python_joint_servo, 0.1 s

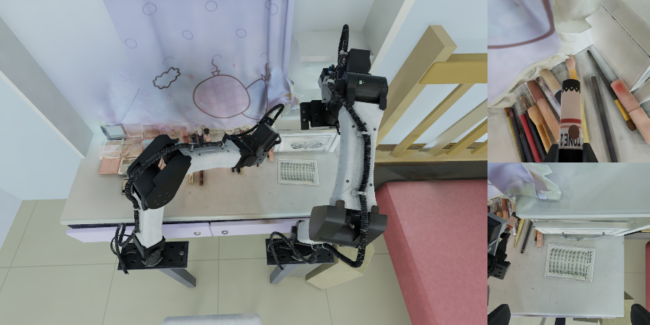R joints -12 77 98 -83 -6 -11, 278 -269 302, 48 1 -88, 2 -100 0, 94. L joints -53 110 73 -14 -30 -10, 358 -100 89, 72 -12 -68, -41 -87 -28, 19. Camera -176 -39 835, 52 -3 -85, -3 -100 1
right.servo_j([-0.211, 1.342, 1.703, -1.446, -0.112, -0.200])
right.gripper.move(0.094)
left.servo_j([-0.921, 1.925, 1.276, -0.253, -0.526, -0.172])
left.gripper.move(0.019)

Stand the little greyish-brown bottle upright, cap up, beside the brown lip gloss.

left.servo_j([-0.917, 1.913, 1.358, -0.493, -0.581, 0.005])
left.gripper.move(0.015)
